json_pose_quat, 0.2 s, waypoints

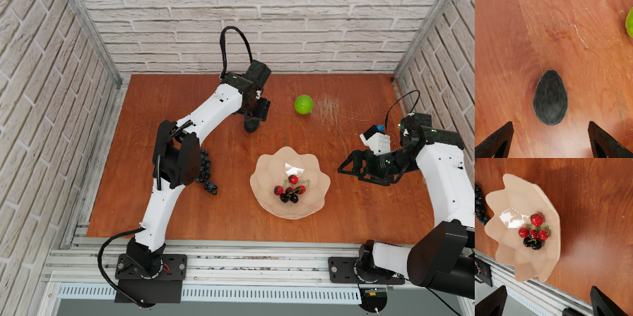R 228 -258 165, 19 52 -83, 0 -85 -53, 79. L 489 14 113, 44 -12 -89, -29 -96 -1, 72. Camera -131 34 862, 50 3 -86, 2 -100 -2
{"right": {"position": [0.228, -0.258, 0.165], "rotation": [0.275, -0.957, 0.028, -0.091], "gripper": 0.079}, "left": {"position": [0.489, 0.014, 0.113], "rotation": [0.029, 0.961, -0.143, 0.236], "gripper": 0.072}}

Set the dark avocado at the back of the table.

{"right": {"position": [0.228, -0.258, 0.164], "rotation": [0.273, -0.957, 0.028, -0.094], "gripper": 0.080}, "left": {"position": [0.481, 0.017, 0.135], "rotation": [0.029, 0.959, -0.137, 0.246]}}
